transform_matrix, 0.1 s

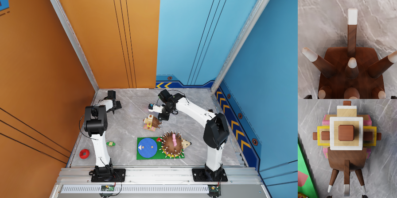R 331 -19 141, 9 33 -94, 96 -27 0, 30. L 504 362 25, 47 18 -87, 36 -93 0, 81. Camera -124 56 884, 65 0 -76, 0 -100 -1
right matrix: 0.253 0.963 0.093 0.331 0.906 -0.269 0.328 -0.019 0.341 0.001 -0.940 0.141; gripper: 0.030
left matrix: 0.810 0.356 0.465 0.504 0.309 -0.934 0.178 0.362 0.498 0.000 -0.867 0.025; gripper: 0.081

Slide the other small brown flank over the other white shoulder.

left matrix: 0.807 0.357 0.471 0.504 0.310 -0.934 0.177 0.362 0.503 0.003 -0.864 0.025; gripper: 0.038
